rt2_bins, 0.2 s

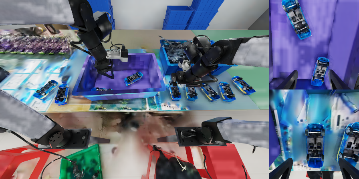R 246 -257 92, 25 -1 -97, -3 -100 0, 92. L 285 110 149, -4 -26 -97, -98 -16 8, 61. Camera -23 -1 458, 55 -1 -84, -2 -100 1

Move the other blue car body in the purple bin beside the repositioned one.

0 128 128 128 128 128 128 0 146 95 123 131 125 157 86
